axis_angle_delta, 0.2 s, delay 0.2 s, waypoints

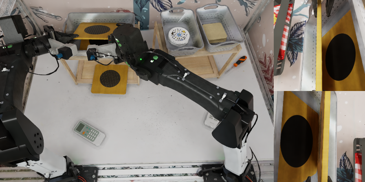R 438 133 286, 79 49 -38, 43 2 90, 16. L 445 260 291, 54 -79 -28, -44 3 -90, 6. Camera -23 50 808, 44 -1 -90, -2 -100 0

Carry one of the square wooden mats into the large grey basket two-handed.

right position: -4.1 -2.9 3.0; rotation: 0.46 0.43 -0.78 1.8; gripper: 2.6
left position: -0.3 -0.5 0.2; rotation: -0.80 0.52 -0.30 1.8; gripper: 0.0
